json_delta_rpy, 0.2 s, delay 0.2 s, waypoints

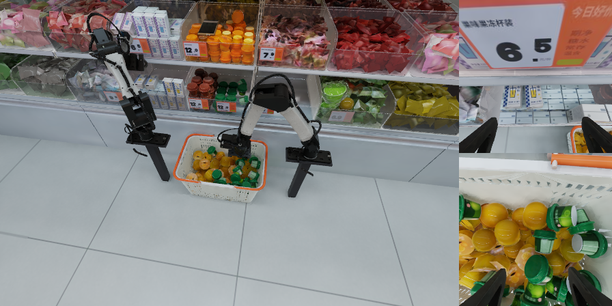R 63 -62 259, 39 10 -92, 8 -99 -7, 72. L 192 442 686, 83 -2 -55, -2 -100 1, 94. Camera -677 -130 1198, 62 10 -78, 15 -99 -1

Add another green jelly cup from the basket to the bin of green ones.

{"right": {"position": {"x": -14.5, "y": -24.4, "z": -32.0}, "rotation": {"roll": -0.9, "pitch": 2.6, "yaw": -2.9}, "grip": 0.78}, "left": {"position": {"x": 0.0, "y": -0.1, "z": 0.2}, "rotation": {"roll": 0.0, "pitch": -0.1, "yaw": 0.0}}}
